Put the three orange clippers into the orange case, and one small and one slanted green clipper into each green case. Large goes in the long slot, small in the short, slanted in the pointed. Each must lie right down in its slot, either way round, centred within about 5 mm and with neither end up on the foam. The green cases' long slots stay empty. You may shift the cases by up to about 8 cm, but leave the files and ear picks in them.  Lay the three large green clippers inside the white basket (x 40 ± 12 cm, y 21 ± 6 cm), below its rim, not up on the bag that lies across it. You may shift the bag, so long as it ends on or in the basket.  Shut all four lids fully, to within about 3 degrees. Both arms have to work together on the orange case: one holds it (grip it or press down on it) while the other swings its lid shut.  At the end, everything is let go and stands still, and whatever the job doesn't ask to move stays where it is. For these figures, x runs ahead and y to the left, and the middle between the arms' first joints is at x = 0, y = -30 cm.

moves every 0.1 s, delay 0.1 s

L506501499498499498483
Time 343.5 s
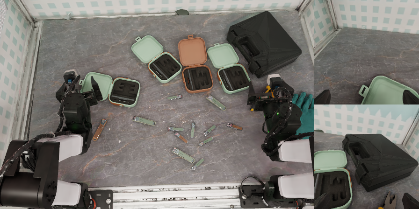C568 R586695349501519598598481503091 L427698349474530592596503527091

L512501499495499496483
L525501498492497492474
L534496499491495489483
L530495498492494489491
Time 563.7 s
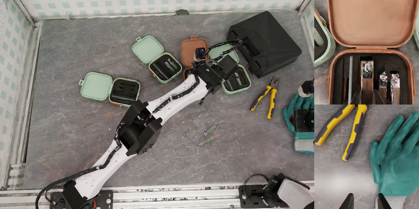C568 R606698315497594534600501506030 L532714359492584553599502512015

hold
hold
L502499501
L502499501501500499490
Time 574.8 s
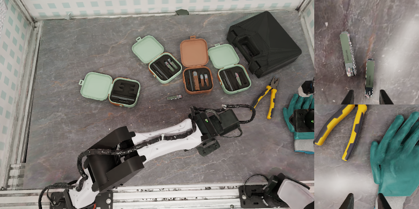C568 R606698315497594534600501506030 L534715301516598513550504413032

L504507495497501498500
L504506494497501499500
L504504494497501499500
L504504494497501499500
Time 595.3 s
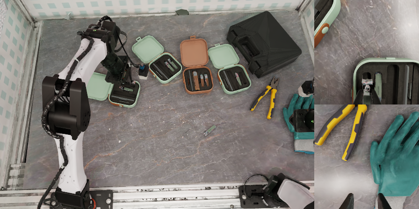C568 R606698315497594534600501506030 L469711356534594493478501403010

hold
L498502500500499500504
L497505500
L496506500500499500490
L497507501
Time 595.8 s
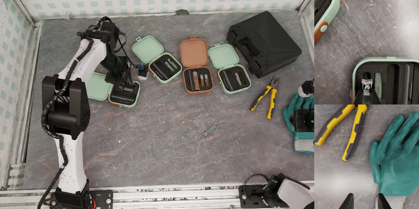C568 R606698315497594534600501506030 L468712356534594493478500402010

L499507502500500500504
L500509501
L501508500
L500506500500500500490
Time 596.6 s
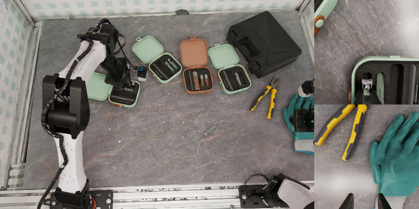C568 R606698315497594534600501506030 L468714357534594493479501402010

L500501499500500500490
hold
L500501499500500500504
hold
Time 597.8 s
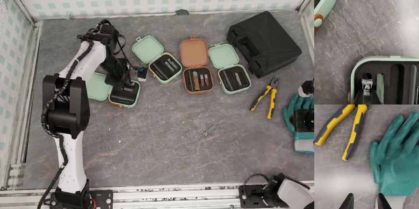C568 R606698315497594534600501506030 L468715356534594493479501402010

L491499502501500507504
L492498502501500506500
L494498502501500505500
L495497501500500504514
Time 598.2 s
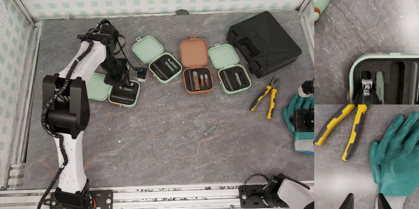C568 R606698315497594534600501506030 L467715357531595494479501402010

L495497501500500503507
L496497501500500503500
L497498501
L498499500
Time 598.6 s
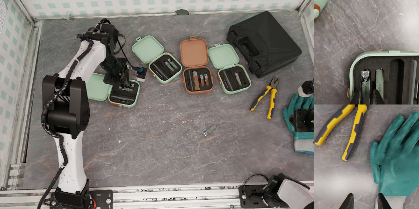C568 R606698315497594534600501506030 L466715357529595494478500402017

hold
hold
hold
hold
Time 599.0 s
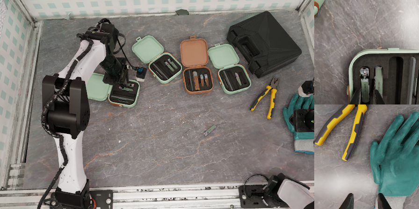C568 R606698315497594534600501506030 L465715357528596494478500402017

hold
R494500500499503500500 L500494501
R488501500499507500500 L499487501
R475502499499513501500 L499474501501499500500
R465504497498518501500 L498465498
R469505496498519501500 L498466496
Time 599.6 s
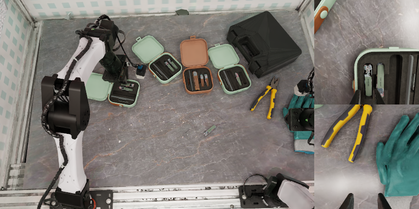C568 R601698316498594534600501502030 L465710358528596495478501402017

R471506495498522501500 L494465492500494500505
R470508494497525500500 L491466488500490499505
R464508494497525500500 L488463487500486499500
R465507493497526500500 L484466485501483499506
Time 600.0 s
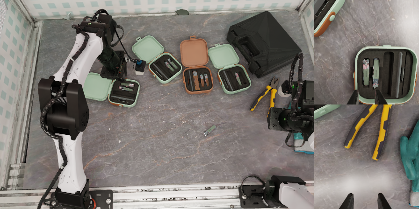C568 R589699315500595533600503491030 L465705357528596494481500402021

R468508493497528500500 L481475482501481499506
R469507494497528499500 L480484480501480499500
R468504497499528498500 L481488485503479498500
R466500500501528498500 L481489490505479498500
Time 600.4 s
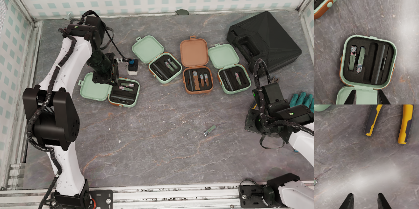C568 R573702312505596526596502473030 L459698350528596497499497400027

R466499502502528498500 L482490492506479498500
R467501501502528498500 L482490492506480498500
R467504501502527498500 L482491492506480499500
R467505500502526498500 L481491492507480499500
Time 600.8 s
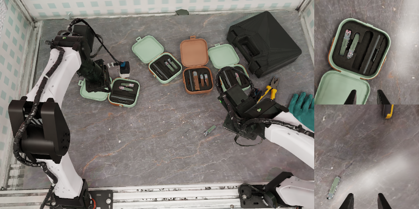C568 R559704312510597523589502455030 L452698344528596502519496402027

R467509500501526498500 L480492491507479499500
R467513500501526498500 L478492490507478499500
R474514500501523497500 L480492492506480499500
R481519499502520497500 L478492490506477499500
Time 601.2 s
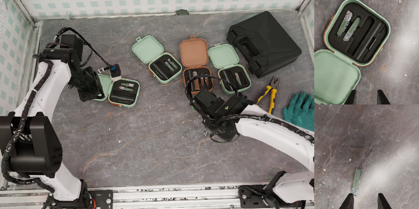C568 R547707311513597520579502439030 L447698339527596507535497406027

R487522500502518497500 L475493487506475500500
R493524501502513498500 L471494483506472500500
R497524503503508498500 L470493483506471500500
R499517502503505498500 L470494484506471500500
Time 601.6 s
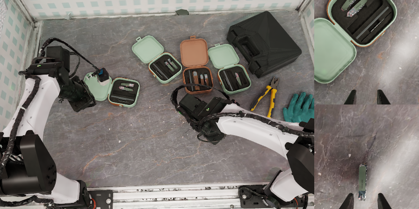C568 R541715311518597516567500426030 L439697330524596514559497419027

R503515499502502497500 L470495484506471500500
R504511498501501496500 L469496483506471500500
R506508498500500496500 L469496483506471500500
R506506497500500495500 L469496483506471500500
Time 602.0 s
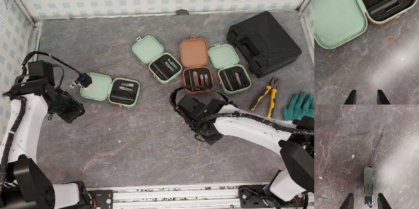C568 R539718311516597517565503424030 L429697322519596522580498439027

R507505497500500495500 L469497482505471501500
R508505496500500495500 L469497482505472501500
R508505496500500495500 L471497483505474501500
R507505497500500495500 L478498489504480501500
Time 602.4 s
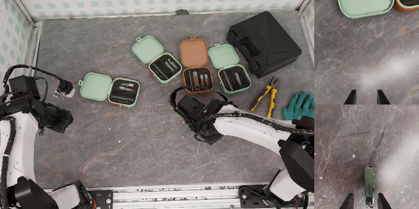C568 R539718312516597518565503424030 L422696315513596527592498461027

R505503499500500496500 L481498491504483501500
R504501499 L484499492504484501500
R503499499 L484499490504485502500
R503499499 L486498492504487502500
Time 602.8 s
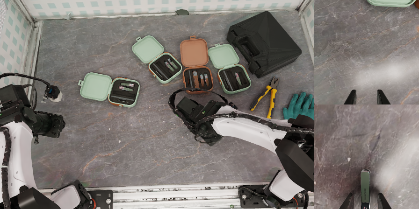C568 R541720311519597518565501424030 L415696309507595529598498482027

R502499499 L489498496504490502500
R502499499 L490500497503490502500
L491501496503490502500
L490501496504488502500
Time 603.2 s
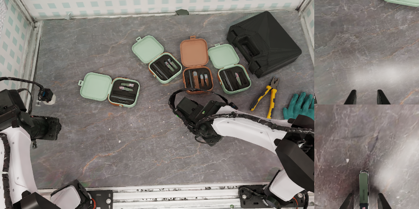C568 R541719311520596518565500424030 L413696307505595530600498491027

L489501497504488502500
L491501499504491503500
L493502502504494503500
L494501503505496503500
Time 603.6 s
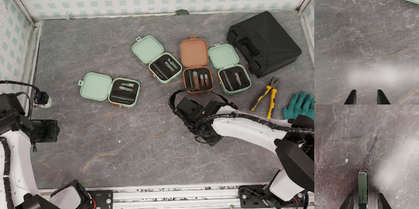C568 R541719311520596517565500424030 L411697305502596529600497500027

L495499504505497503500
L494498504505498503500
L495497504505498503500
L495497504505498503500
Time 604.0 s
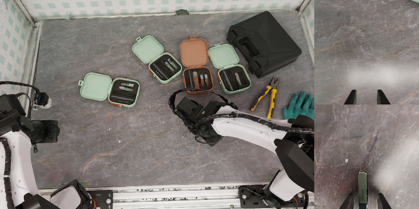C568 R541719311520596517565500424030 L411698305502596529600498502027

L496498504504498503500
L497499503503499502500
L498500502
hold
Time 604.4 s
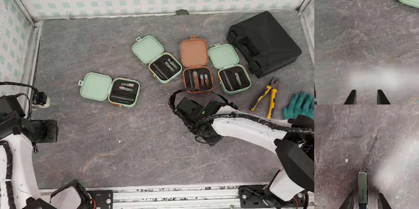C568 R541719311520596517565500424030 L410697305499594533600500503027

hold
hold
hold
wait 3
R499501499500500500477
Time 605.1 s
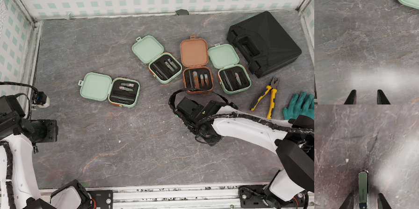C568 R541719311520596518565500424030 L410697306499594534600500503027

R498501499500501500477
R499501499500501500489
hold
hold
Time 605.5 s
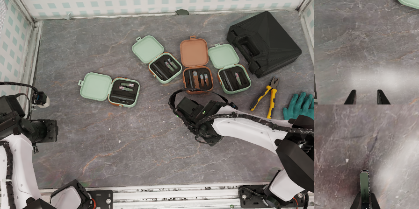C568 R541719311520596518565500424011 L410697306499594534600500503027

hold
R499495499
R499489500
R499473500
R497458501
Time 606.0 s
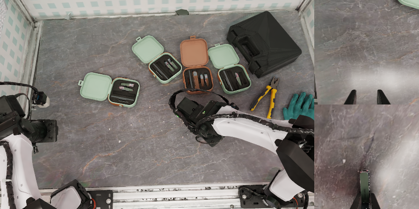C568 R542718310522596517565499424011 L410697306499594534600500503027

R499455507500496502490
R504461509499491502490
R516478517496483500490
R523489526495477499490
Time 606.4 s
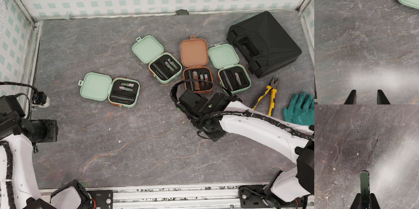C568 R542707312518597519568502426011 L410697306499594534600500503027

R524494534495473500490
R521495538496470502504
R511495532498474503490
R509495535499473504500
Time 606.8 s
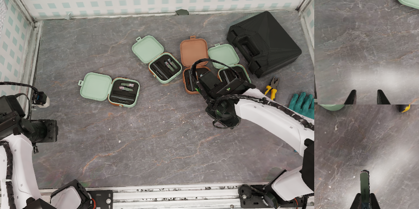C568 R552706321517597515580495440011 L410697306499594534600500503027

R509494540500472505504
R507495536500476504490
R511497540500476504500
R511500540499473503504
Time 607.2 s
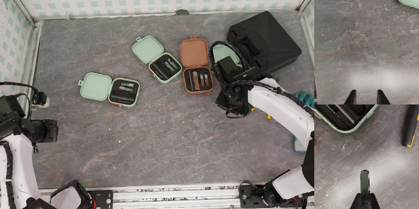C568 R558704328512598515589495455011 L410697306499594534600500503027

R508500536499477504500
R512500540500476503490
R512499541499474504490
R510499537500477504504
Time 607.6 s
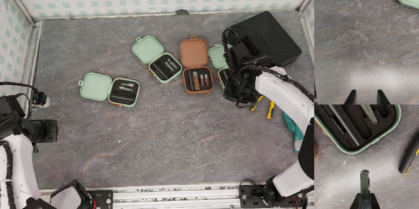C568 R563705338508599513597496476011 L410697306499594533600500503027

R513500538499476503500
R515500537498474503490
R512501534499477503490
R514505532499478503504
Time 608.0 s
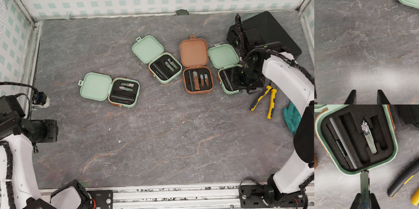C568 R569704349504599512600497495011 L410697306499594533600500503027

R510508527498478503500
R509509528498479503490
R507508524499483503490
R505509518499485503504
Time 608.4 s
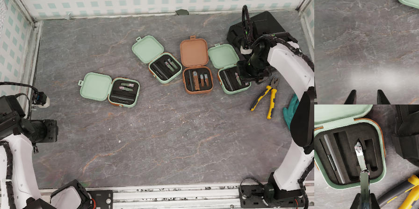C568 R574706356502600509599497513011 L410697306499594533600500503027

R502510515500487504500
R501511515500489504490
R501511514501491503490
R500510516501492503490
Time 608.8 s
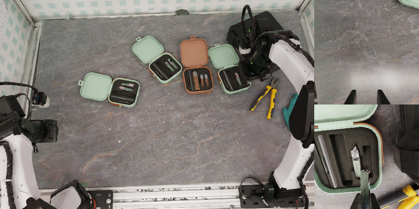C568 R576709357500600506597499524011 L410697306499594533600500503027

R500508516502493503490
R499509516503495503490
R499510514503497503490
R498509513503498503490
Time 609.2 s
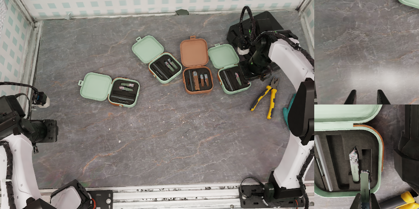C568 R576710358500600505596499528011 L410697306499594533600500503027

R498509512502498503490
R498509510502498503490
R498508510501498503490
R498507509502499504490
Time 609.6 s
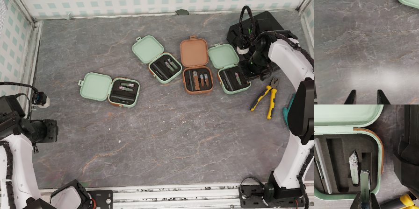C568 R576711359500600506596499529011 L410697306499594533600500503027

R498507509501499503490
R499505508502499503490
R498503507
R499499506
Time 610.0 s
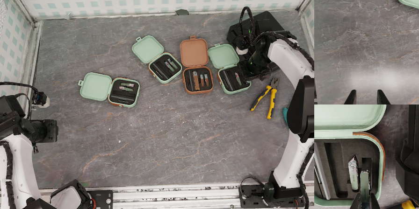C568 R576713360498600506595500530011 L410697306499594533600500503027

R499498504
R500498502
R500498501
hold
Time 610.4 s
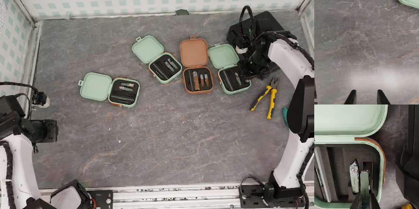C568 R576713361496600507595501531011 L410697306499594533600500503027

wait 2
R502503500
R503506499
R503508499
R502511498
R501514496
R501517494
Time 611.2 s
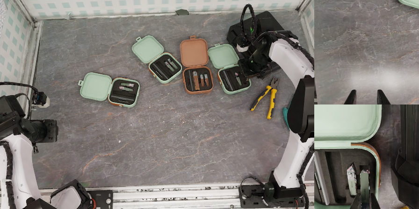C568 R576713363496599510595501530011 L410697306499594533600500503027

R501516493497500500490
R501512493497500500490
R500509494
R500508493
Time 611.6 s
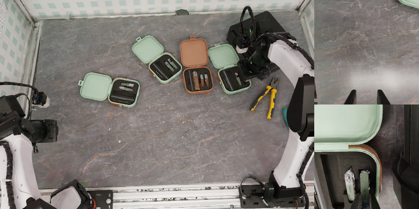C568 R576715363496599510595501530011 L410697306499594533600500503027

R500508493
R500508493
R500507494
R500506494
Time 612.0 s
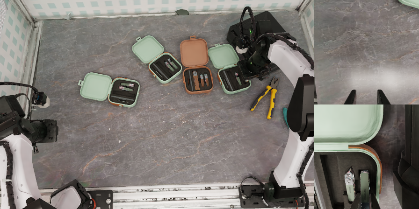C568 R576715363496599510595501530011 L410697306499594533600500503027

R500506493
R501506493
R501506494497500499490
R501506493497500499490
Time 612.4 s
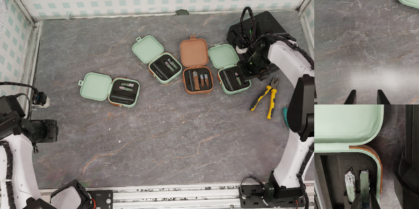C568 R576715363495599510595501530011 L410697306499594533600500503027

R501505493497500499490
R501505493497500499490
R501505493497500499490
R501504495497500499490
R500498501
